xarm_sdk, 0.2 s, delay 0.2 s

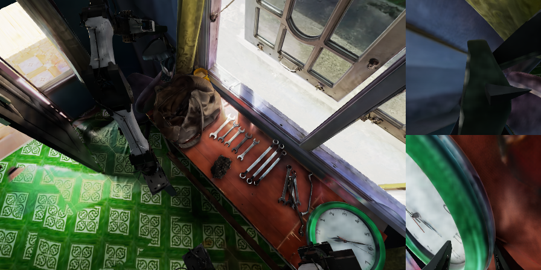R 387 -355 25, 47 -13 -87, -84 24 -48, 51. L 248 660 292, 79 23 -56, -36 -58 -73, 27. Camera 79 -73 851, 21 35 -91, 86 -51 0
right.set_servo_cartesian([386.8, -354.9, 25.1, -151.0, 0.3, -105.6])
right.set_gripper_position(454)
left.set_servo_cartesian([247.7, 659.7, 291.5, -127.5, -22.2, -58.0])
left.set_gripper_position(242)

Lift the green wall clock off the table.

right.set_servo_cartesian([384.5, -354.0, 23.1, -151.6, 0.3, -105.5])
right.set_gripper_position(446)
left.set_gripper_position(0)
